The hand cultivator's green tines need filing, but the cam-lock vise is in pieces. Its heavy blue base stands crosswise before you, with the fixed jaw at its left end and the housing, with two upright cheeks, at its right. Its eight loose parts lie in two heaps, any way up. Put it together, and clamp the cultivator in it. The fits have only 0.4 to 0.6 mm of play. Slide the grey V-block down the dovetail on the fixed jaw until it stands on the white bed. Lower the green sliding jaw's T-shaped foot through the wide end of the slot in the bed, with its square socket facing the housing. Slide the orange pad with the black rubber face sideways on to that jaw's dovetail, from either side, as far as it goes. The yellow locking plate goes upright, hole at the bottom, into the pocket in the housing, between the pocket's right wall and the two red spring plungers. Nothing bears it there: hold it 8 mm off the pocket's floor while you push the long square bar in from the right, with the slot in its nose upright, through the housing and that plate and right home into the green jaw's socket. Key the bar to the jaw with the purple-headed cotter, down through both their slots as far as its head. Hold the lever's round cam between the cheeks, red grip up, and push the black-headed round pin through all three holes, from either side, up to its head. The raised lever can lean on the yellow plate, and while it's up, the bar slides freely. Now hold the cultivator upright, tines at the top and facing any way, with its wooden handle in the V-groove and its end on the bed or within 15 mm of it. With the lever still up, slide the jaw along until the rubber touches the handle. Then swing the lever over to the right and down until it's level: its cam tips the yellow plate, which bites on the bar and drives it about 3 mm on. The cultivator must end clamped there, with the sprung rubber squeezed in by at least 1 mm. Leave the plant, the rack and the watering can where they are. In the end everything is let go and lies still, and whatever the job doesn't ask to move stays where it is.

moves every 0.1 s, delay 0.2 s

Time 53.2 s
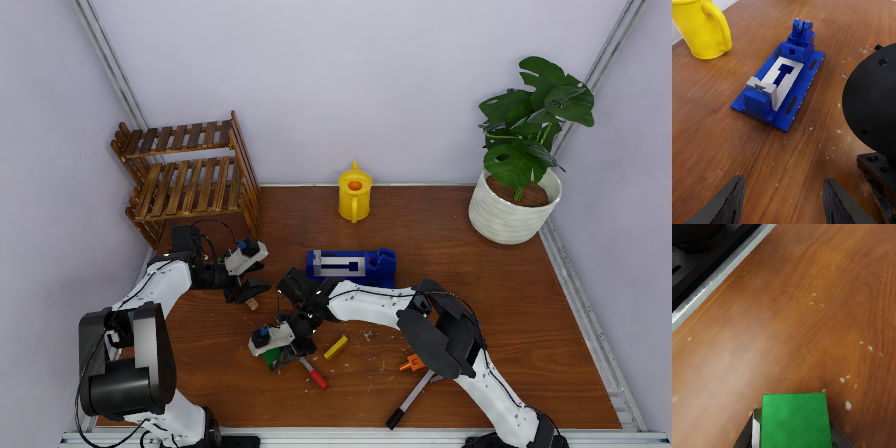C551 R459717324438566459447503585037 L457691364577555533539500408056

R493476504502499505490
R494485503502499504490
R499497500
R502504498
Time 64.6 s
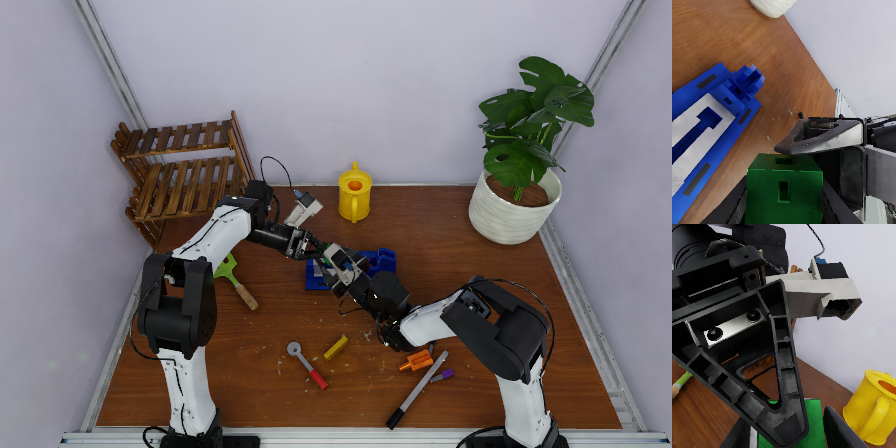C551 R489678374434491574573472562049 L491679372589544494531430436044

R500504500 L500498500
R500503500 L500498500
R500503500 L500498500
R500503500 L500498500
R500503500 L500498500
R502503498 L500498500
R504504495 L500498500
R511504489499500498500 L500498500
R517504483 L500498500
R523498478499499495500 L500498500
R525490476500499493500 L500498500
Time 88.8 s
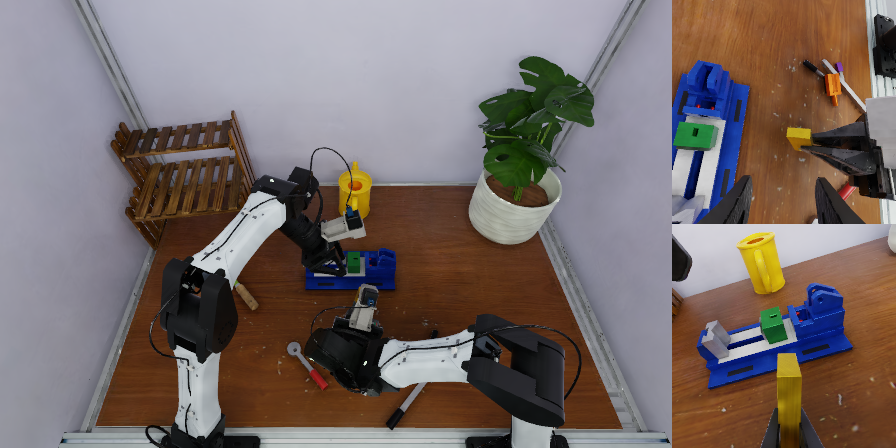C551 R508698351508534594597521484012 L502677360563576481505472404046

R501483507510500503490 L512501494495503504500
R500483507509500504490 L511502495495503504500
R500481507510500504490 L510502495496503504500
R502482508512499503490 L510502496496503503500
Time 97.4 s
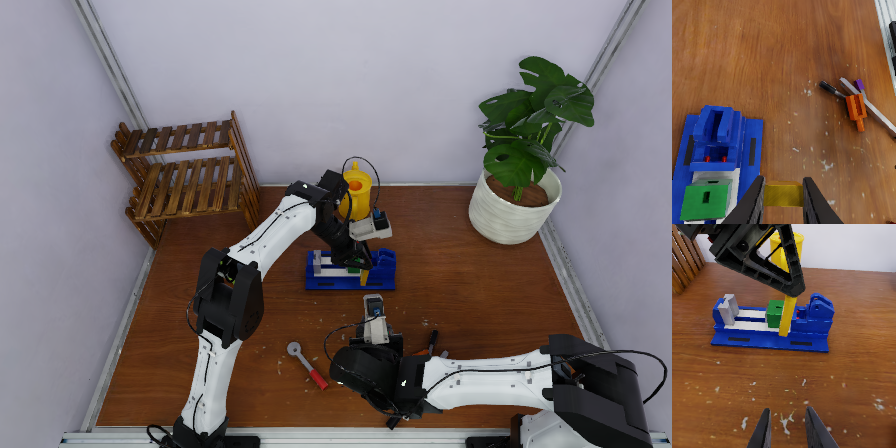C551 R515690338494541591600496509025 L518686370568572484499480402027

R523513501485490486500 L509501540514499490490
R525517505483488486500 L509502537513499490490
R529517507481485487500 L508502530511499492490
R526516505480482489500 L506503524508499494490
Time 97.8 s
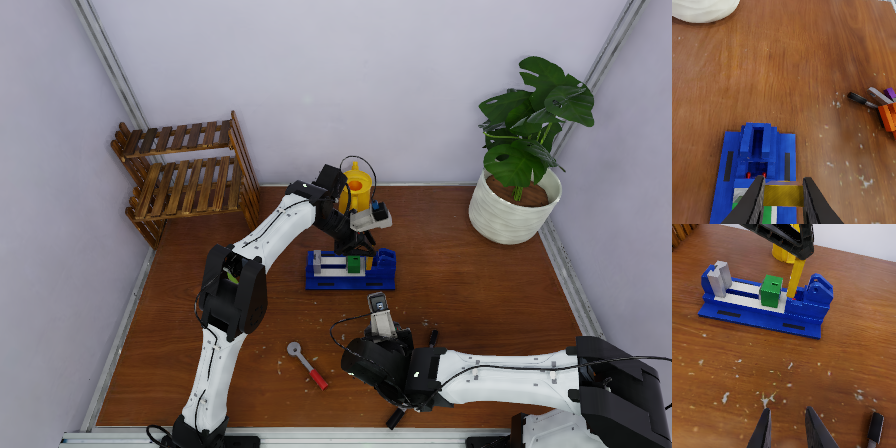C551 R522693338493556582597485518025 L521687381574567494498493400027

R522515500481477492500 L503502517505499496490
R520514498482474494500 L501503513504499497490
R518511493484471496500 L500503512503499497490
R515507491486469499500 L500503511502499498490
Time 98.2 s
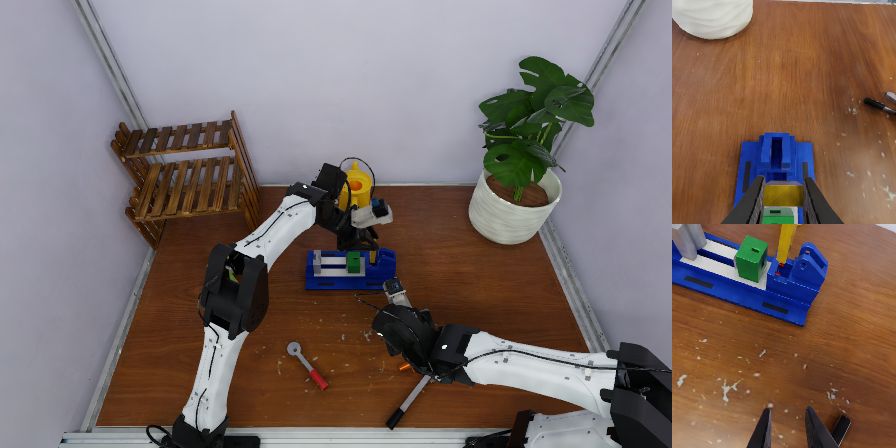C551 R533697342489571569593483533025 L522687384577564497498498400027

R511503488490467502500 L499504509
R509501486492466504500 L498504509
R505497487496466506500 L499503508
R502495490498465508500 L499501506
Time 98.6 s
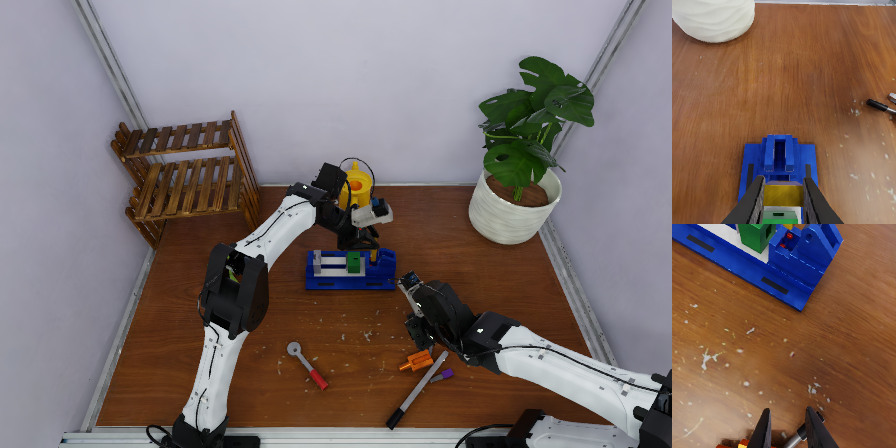C551 R541698343476578558585488551025 L522687385577563497498499400027

R499492502500466510500 L501499504
R497491512501466512500 L501497502
R497489522503469514500 L501497501
R496483529507471516500 L501498500
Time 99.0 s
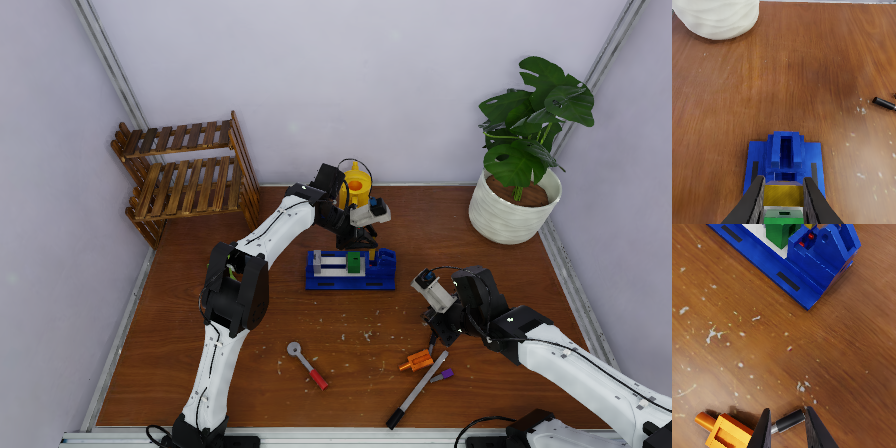C551 R548698345456578545570497572025 L522688386578563498498499400027

R496480529509475516500
R497480525511479515500
R497481520511482514500
R498483516510485512500
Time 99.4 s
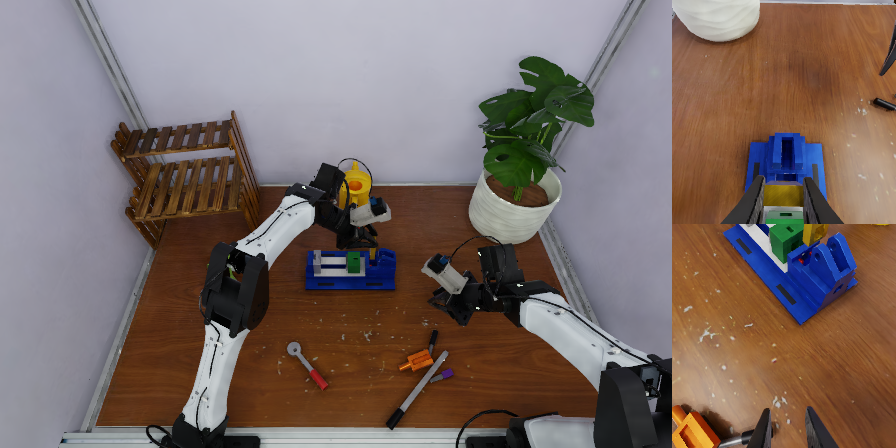C551 R551697355440571537556504583025 L522688387578563499498500400027

R497484514509488511500
R497485512509490509500
R496487509507492508500
R497487509507493507500
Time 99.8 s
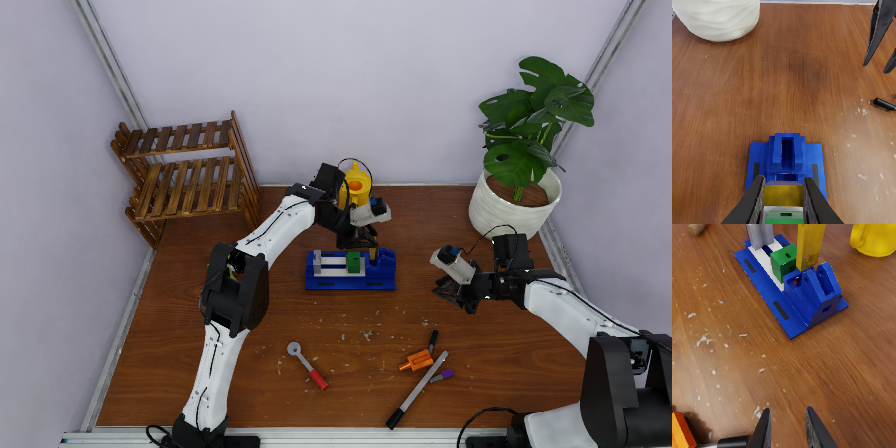C551 R553695359433564536550503587025 L522688387578563499498500400027

R498488509506494507500
R499488510506494506500
R499489510506494506500
R498490507506495506500
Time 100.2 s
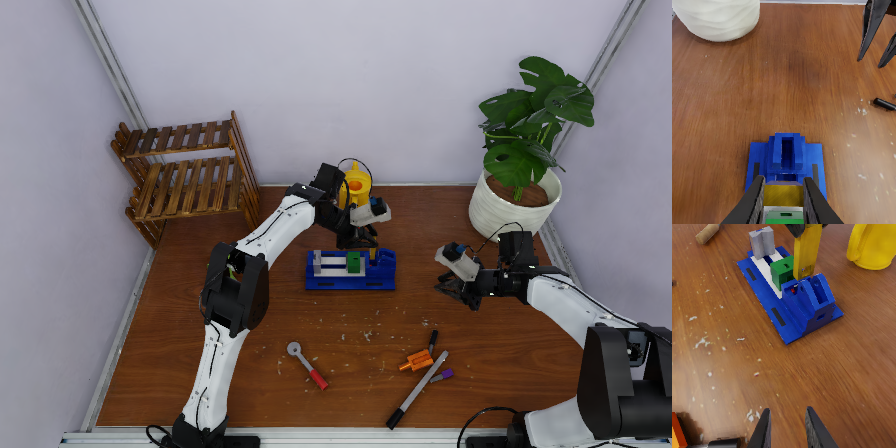C551 R555694361429560536547502588025 L522688387578563499498500400027

R496491504504496505500
R495492502503496504500
R494493502503496504500
R494493502503496504500
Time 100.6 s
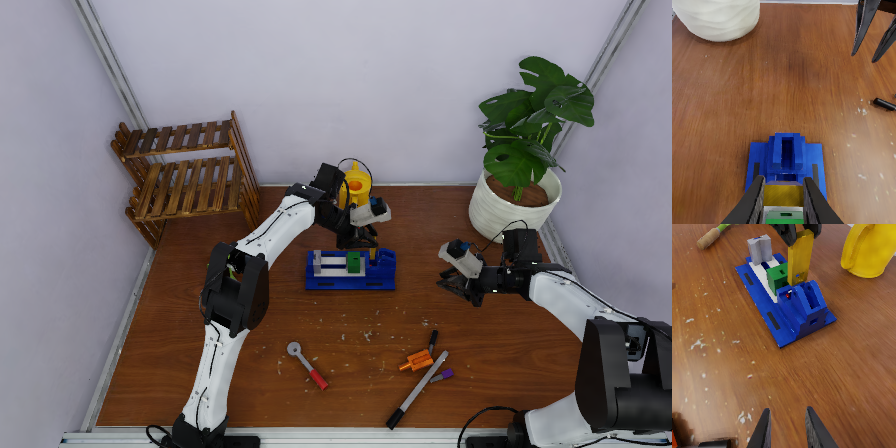C551 R556693363427558537546501589025 L522688387578563499498500400027

R495493502502497504500
R496494502502497503500
R497495502502498502500
R498497501
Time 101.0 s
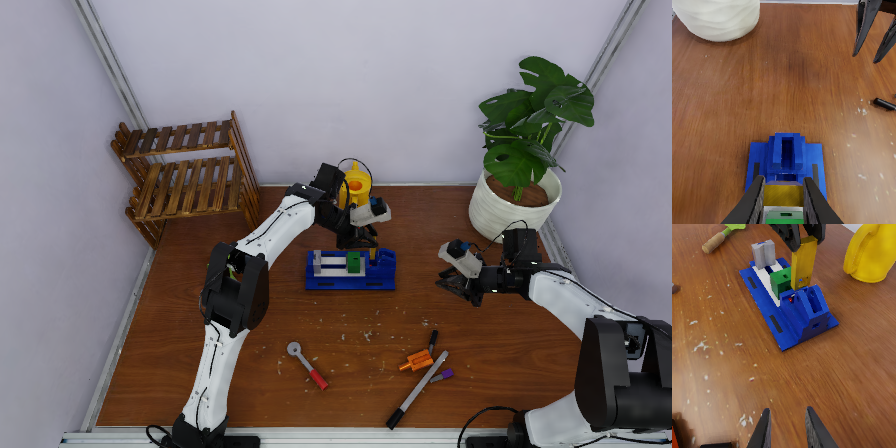C551 R555692363425556536544501590025 L522688387578563499498500400027

hold
hold
hold
hold
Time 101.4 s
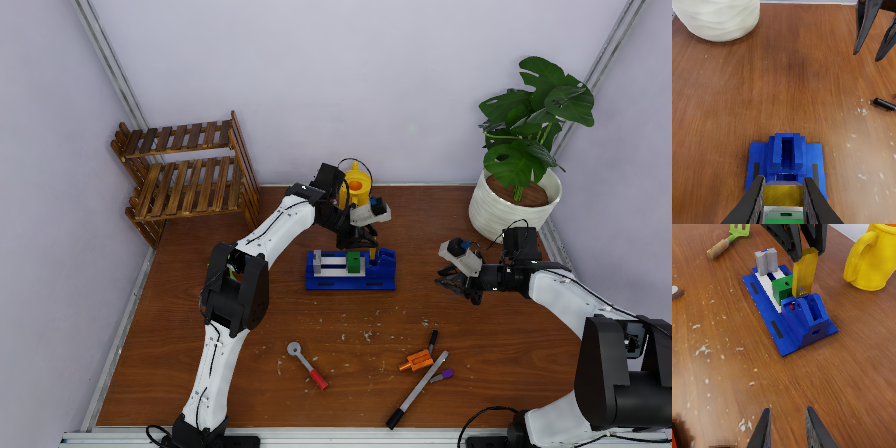C551 R554691363424554536542500591025 L522688387578563499498500400027

L499496501
L498494502
L498494502
L499496501
L498500500
L498502499
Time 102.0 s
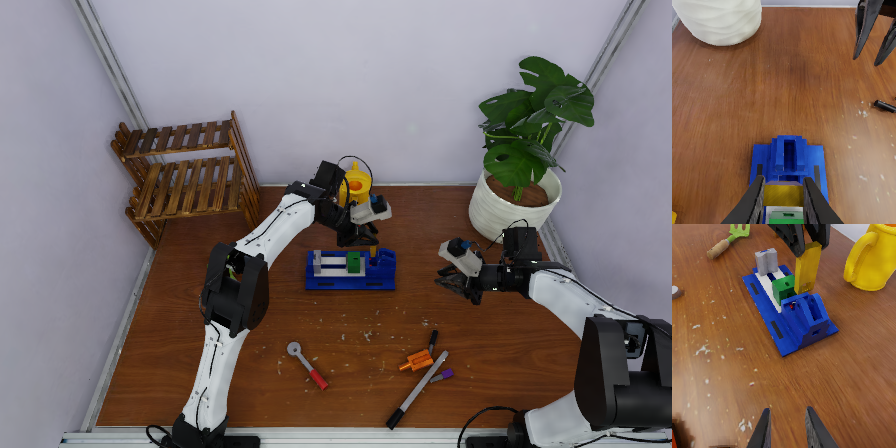C551 R554691363424554536542500591025 L522686387578562499498501400027

L498502500
L498502500
L498502500
L498504500
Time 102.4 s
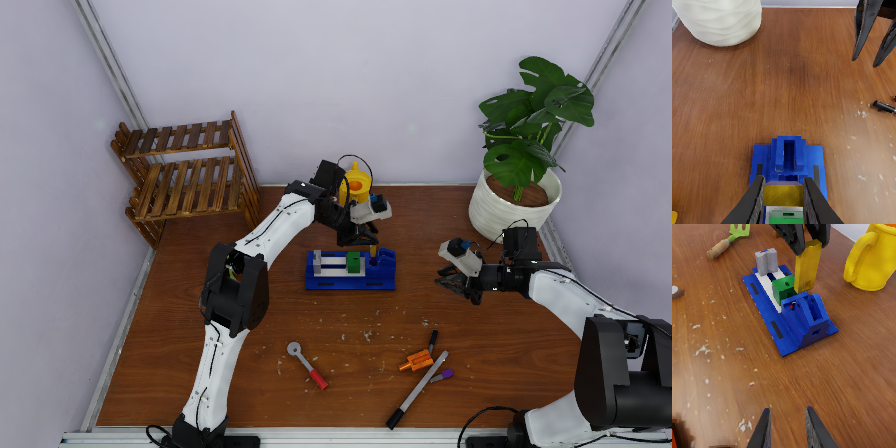C551 R554691363424554536542500591025 L522685387578562499498501400027

L499505500
L499505500
L500504500
L500503500
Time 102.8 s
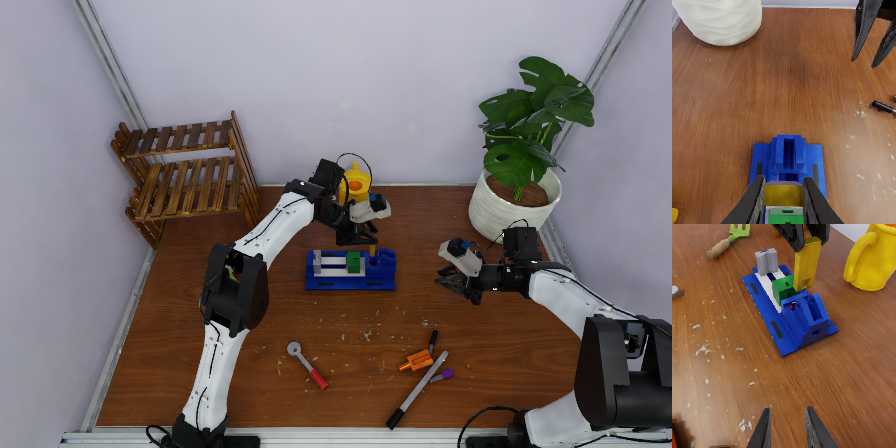C551 R554691363424554536542500591025 L522685387578563499499500400027

hold
hold
hold
L501502500
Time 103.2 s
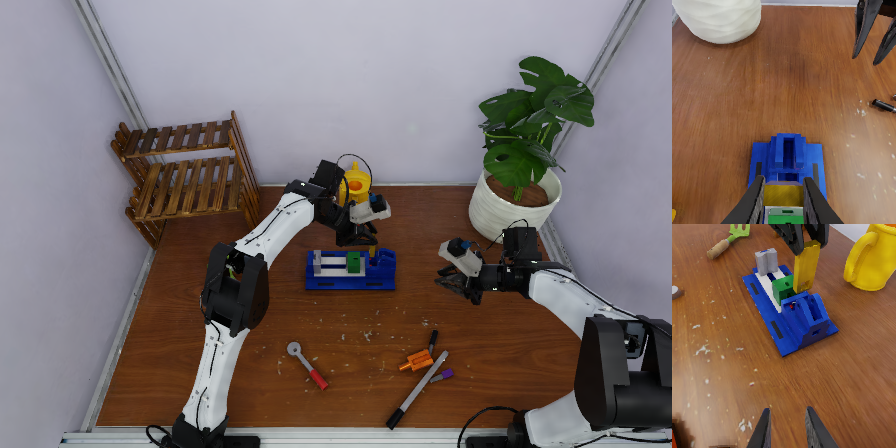C551 R554691363424554536542500591025 L522686387578563499498500400027

L502504499
L502506498
L503509498
L503509498
L504506498
L504505499
L504504498
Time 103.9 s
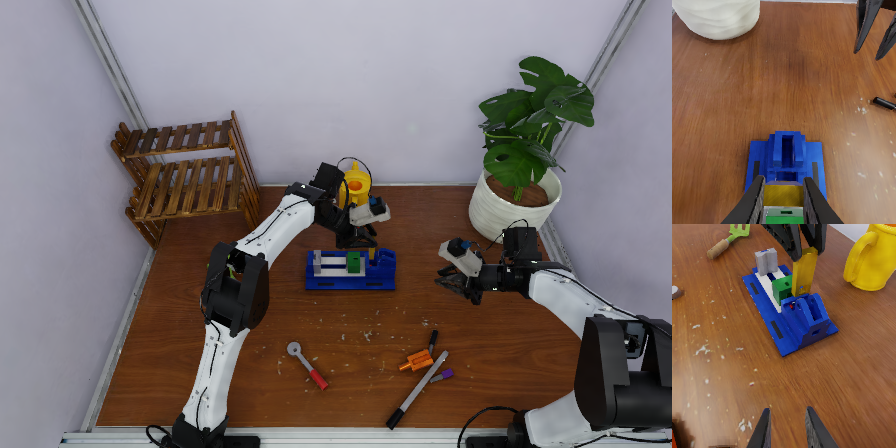C551 R554691363424554536542500591025 L522688387578563498498499400027

L503503499
L502501499
L502500499
L502500499
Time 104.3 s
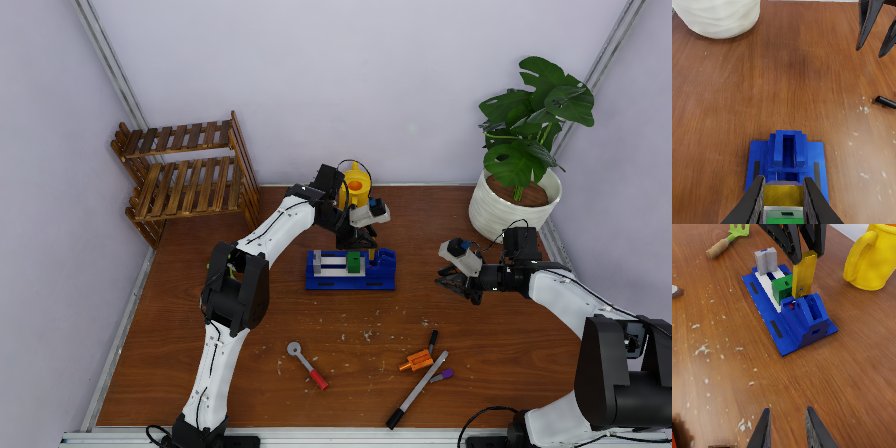C551 R554691363424554536542500591025 L522689387578563499498500400027

L502501499
L502500499
L502498499
L502497499
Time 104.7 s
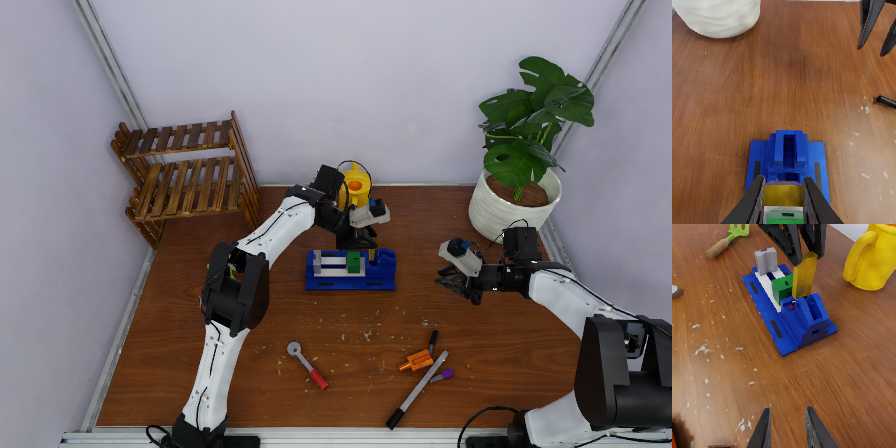C551 R554691363424554536542500591025 L522690387578563499499500400027

L501497499
L501497499
L500497499
L500496500
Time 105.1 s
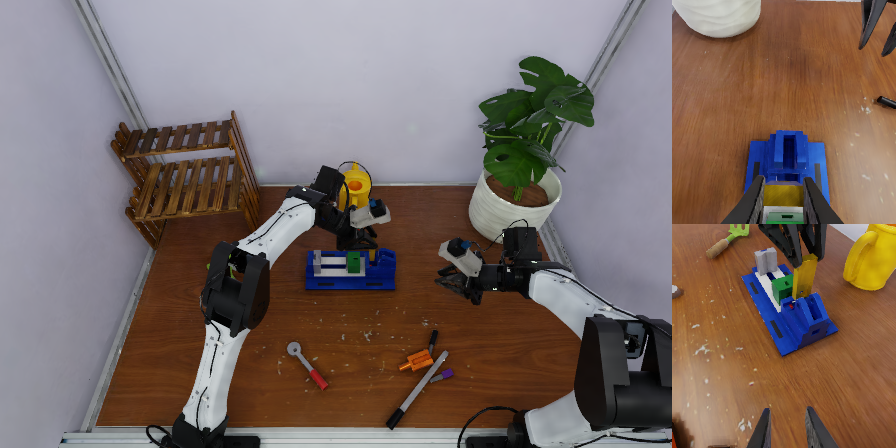C551 R554691363424554536542500591025 L522690387578563499499499400027

L500497500
L500497500
L500497499
L501498499
L502499498
L502500498
L503500498
L503499499
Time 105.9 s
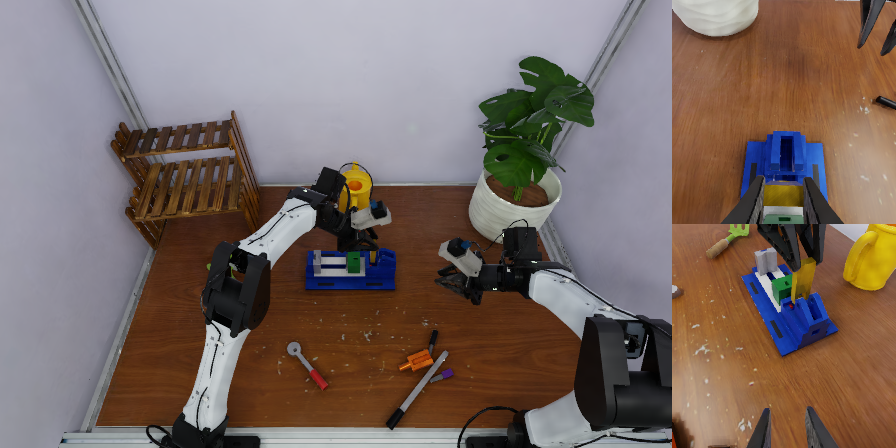C551 R554691363424554536542500591025 L523692386578563498498498400027

L502497501
L501497502
L500497502
L499498502
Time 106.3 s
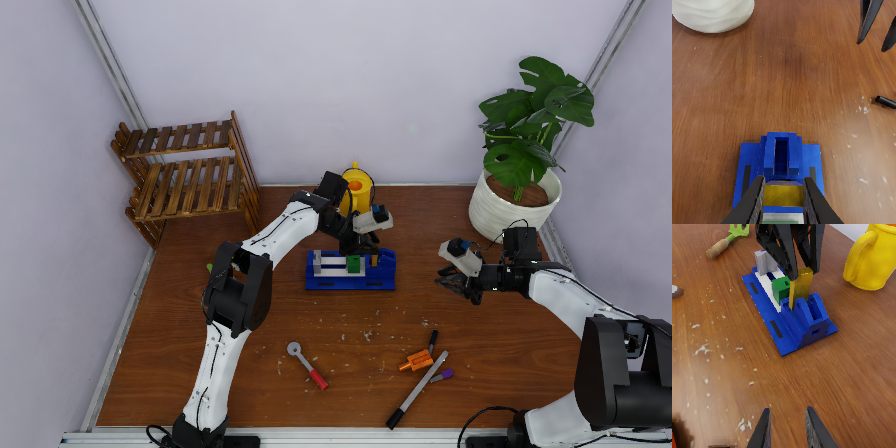C551 R554691363424554536542500591025 L524694385578563497498498400027

L499499502
L499501502
L499503502
L499506502
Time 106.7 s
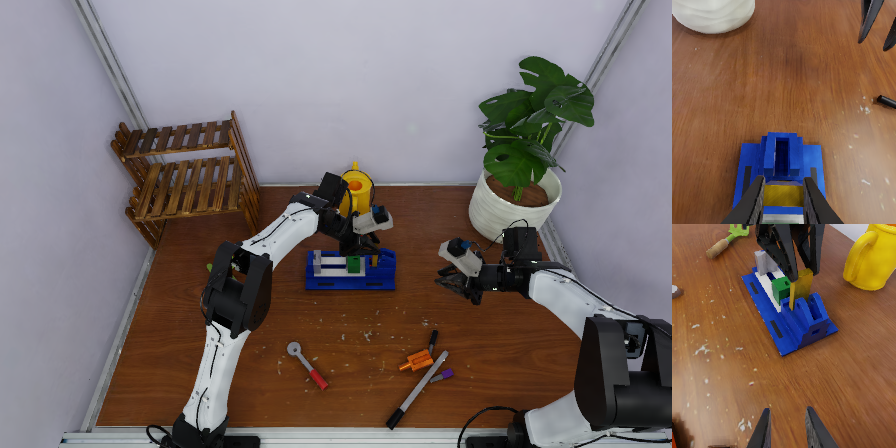C551 R554691363424554536542500591025 L524694385578562498498499400027

L499507502
L499506502
L499504501
L499504501
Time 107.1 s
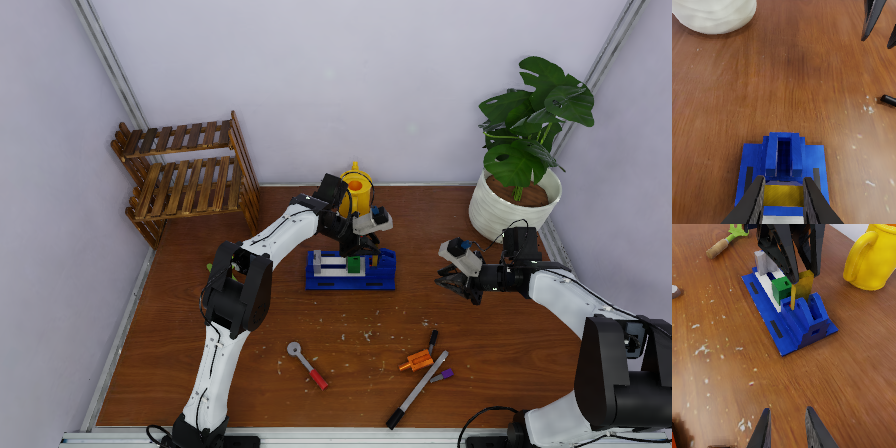C551 R554691363424554536542500591025 L524695386578562499499500400027

L499504501
L499504501
L499503501
L499503501
L499503501
L499503501
L499502500
L500502500
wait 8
L500503500500500500508
L500504500
L500506500
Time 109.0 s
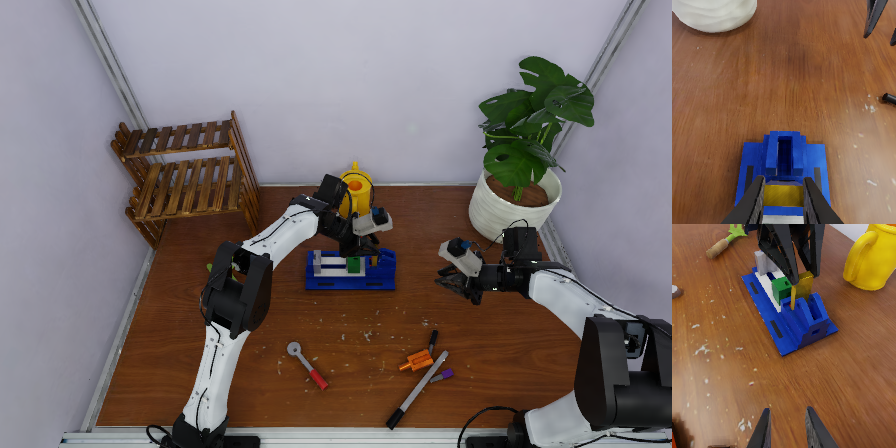C551 R554691363424554536542500591025 L524695386578563499499500400027

L500507500500501500500
L500507500
L500507500
L500507500
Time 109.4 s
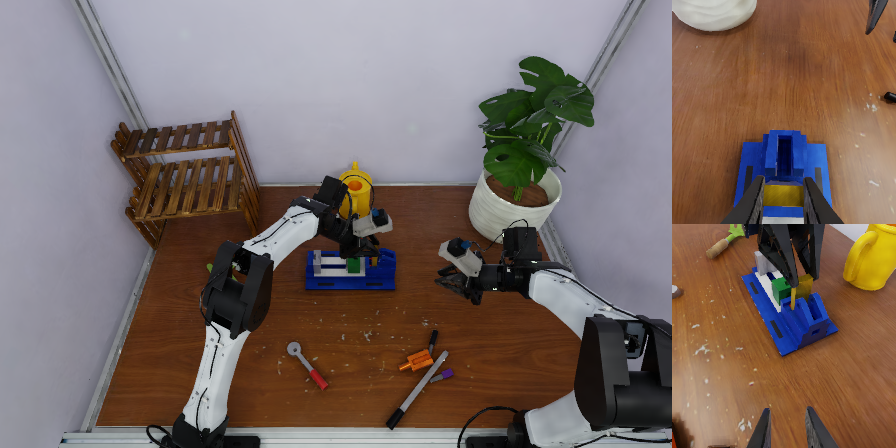C551 R554691363424554536542500591025 L524696386578562499499500400028

L500507500
L500506500
L500506500
L500505501
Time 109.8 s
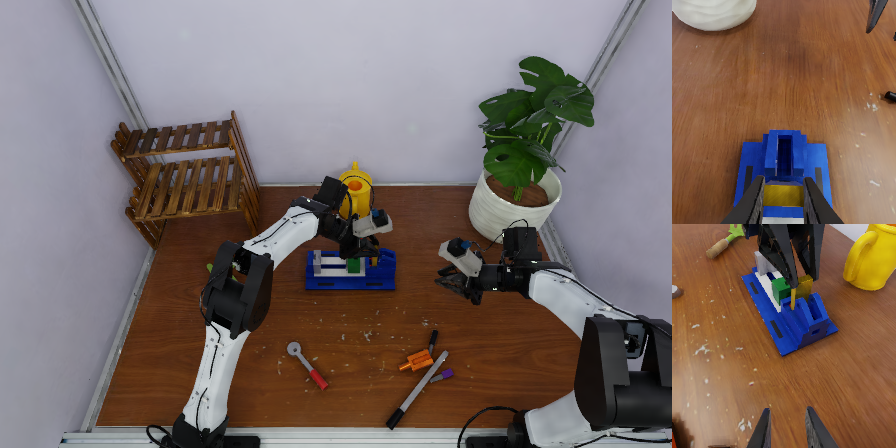C551 R554691363424554536542500591025 L524697386578562499499501400028

L500505501
L500503500
hold
L500497500
L500497500
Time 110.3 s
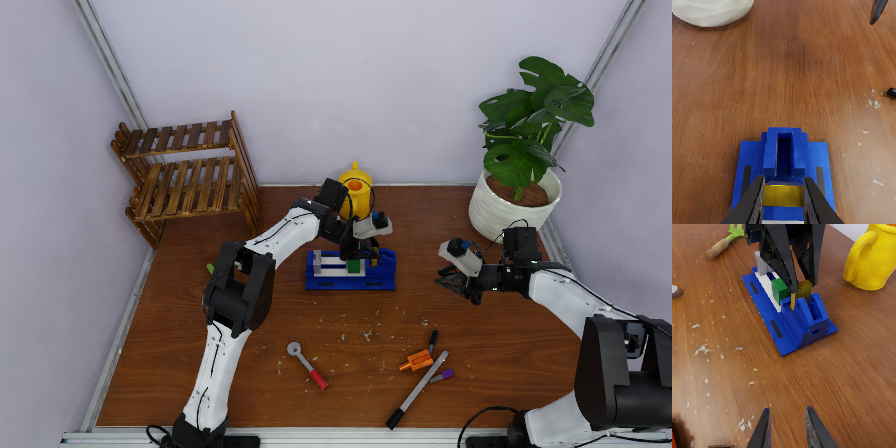C551 R554691363424554536542500591025 L524699386578563499498500400028

L500497500
L500497500
L500497500
L500498500
L501498500
L501498500
L501498500
L500498500
L500498500
L500498500
L500498500
R499501497501499498513 L500497500
R498502494501498496513 L501497500
R495504485503495492507 L501496500
R491504478505492488500 L500497500
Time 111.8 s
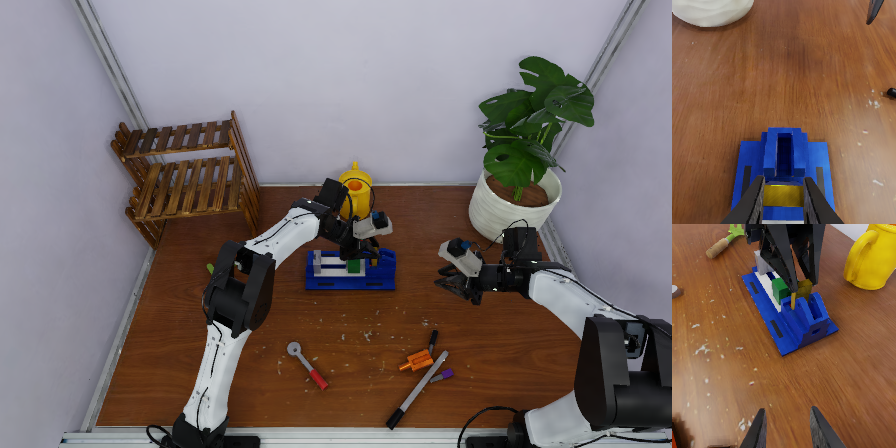C551 R555692363425555536543500590037 L524698386578563498498500400028

R487505468507489484500 L500498500
R487507465507487481500
R489510463507487479500
R491512463507487478500
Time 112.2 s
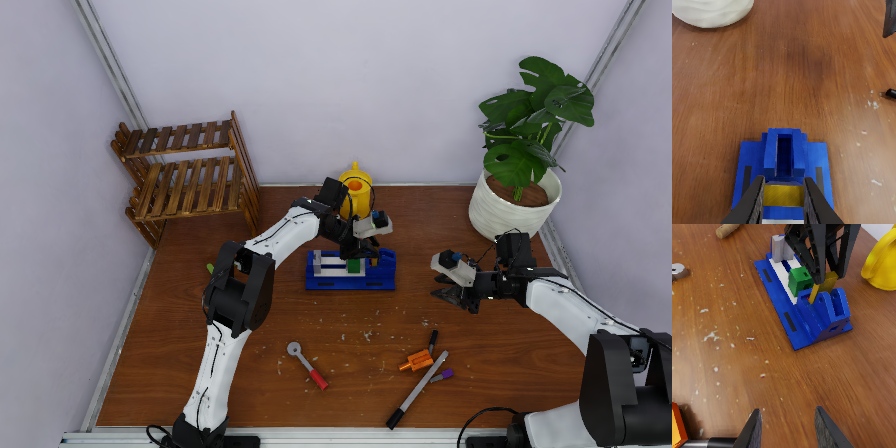C551 R551693356428561532535491593038 L524698386578563498498500400028

R492513462507487477500
R493513462507488477500
R494513463507488476500
R496513464508489476500
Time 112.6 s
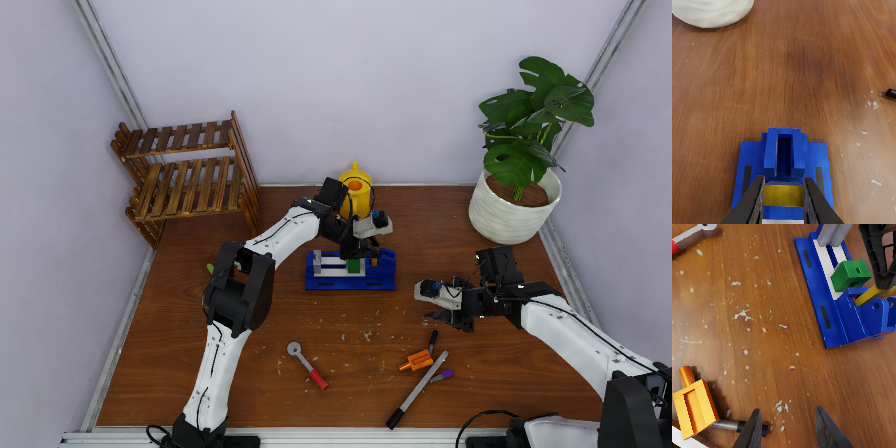C551 R545695344436572527517478596038 L524698386578563498498500400028

R497513466508489476500
R498514466508490476500
R499513468508490476500
R499513468508491476500
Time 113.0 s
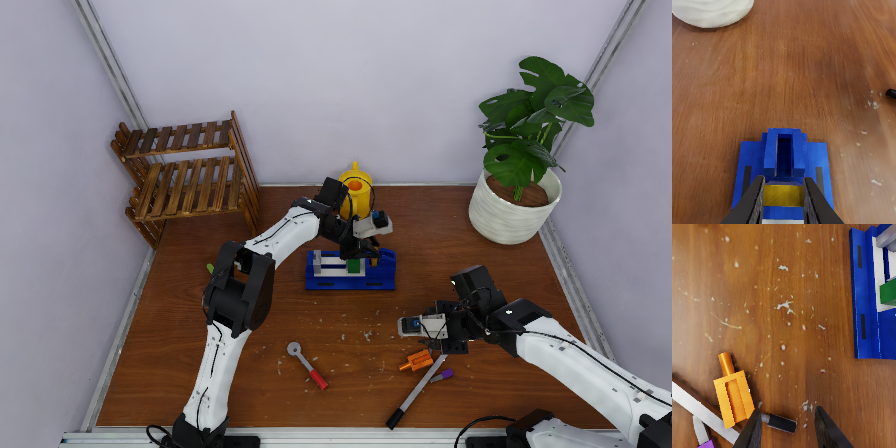C551 R539699330450583524492468594038 L524698386578563498498500400028

R500512470508493476500
R500511470509494477500
R501510472509494477500
R501510473510494477500
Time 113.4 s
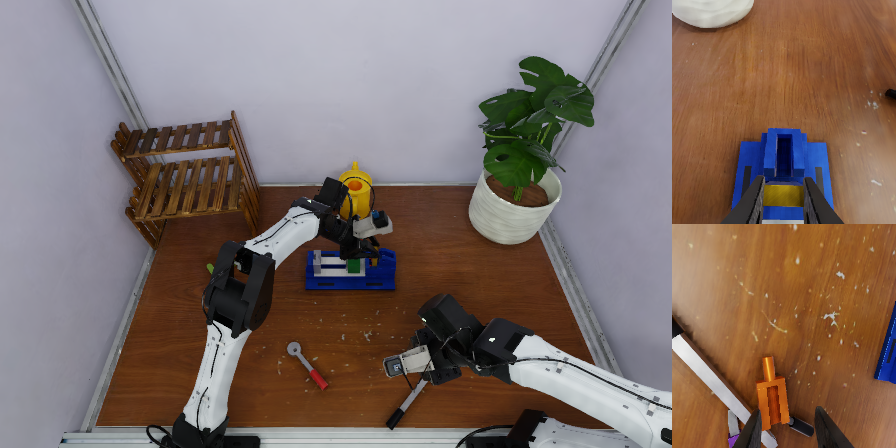C551 R535702319463590524472465589038 L524698386578563498498500400028

R500508475511494477500
R496503476512494479500
R494499479512495482500
R495498483511496484500
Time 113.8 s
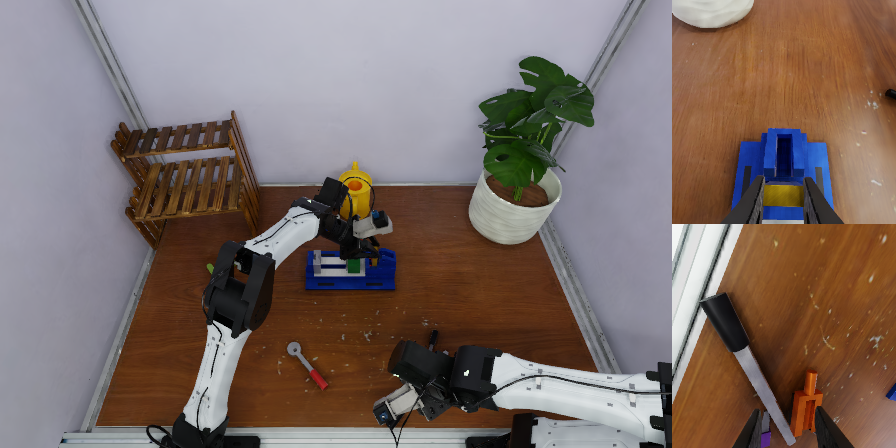C551 R533708306481595526451468581038 L524698386578563498498500400028

R498497487510497486500
R499496490509498489500
R500496492508498491500
R500495494507498492500
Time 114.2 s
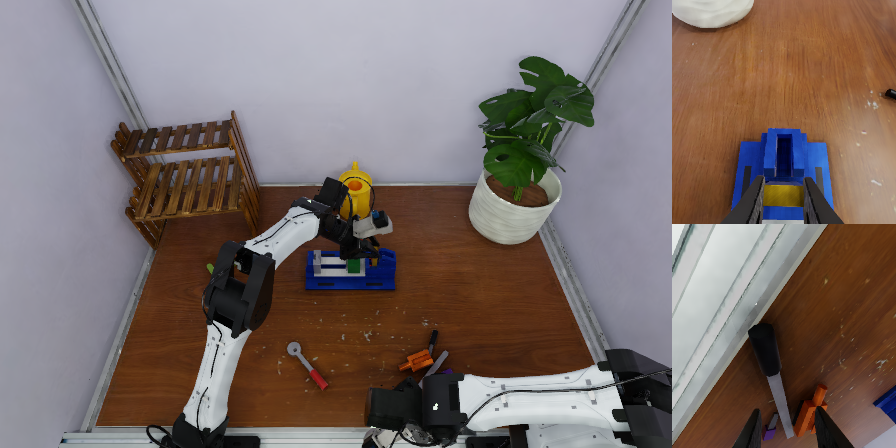C551 R529710297494594532438471573038 L524698386578563498498500400028

R500495496506499493500
R499495497506499494500
R500495499505499495500
R500495498505498495500
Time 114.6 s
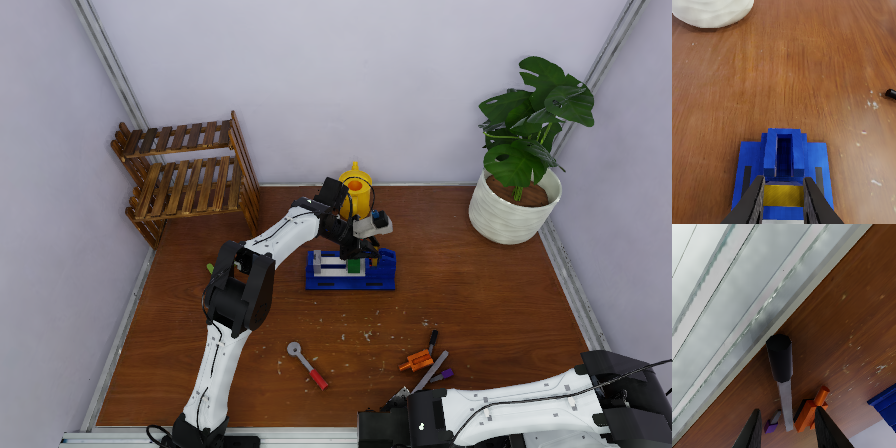C551 R529710294499593536434473570038 L524698386578563498498500400028

R500495497505498495500
R499495497505498495500
R500495499504499496500
R501494502504500497500
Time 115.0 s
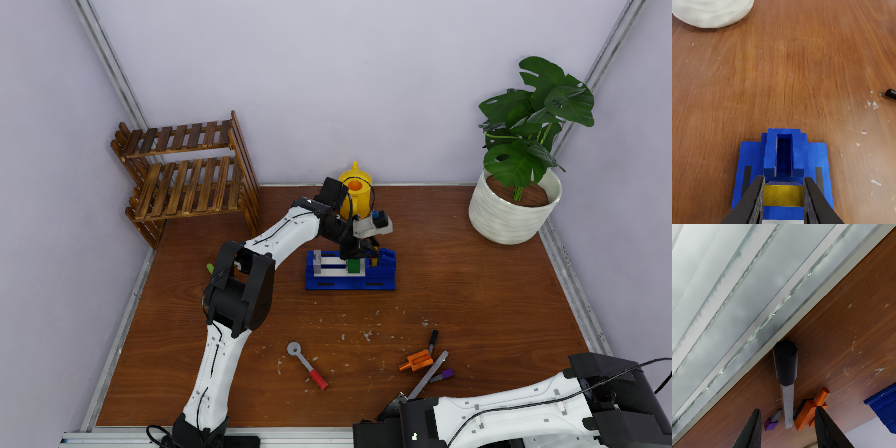C551 R528711292502593537432474568038 L524698386578563498498500400028

R502494503503500497500
R502494503503499497500
R501494503503499498500
R501494503503499498500
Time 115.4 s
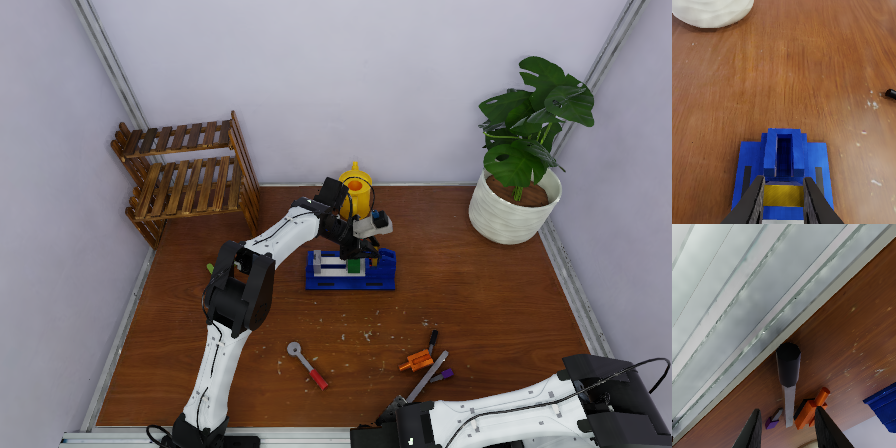C551 R528711292502593538432474568038 L524698386578563498498500400028

R501495502503499498500
R501497501
R502499501
hold
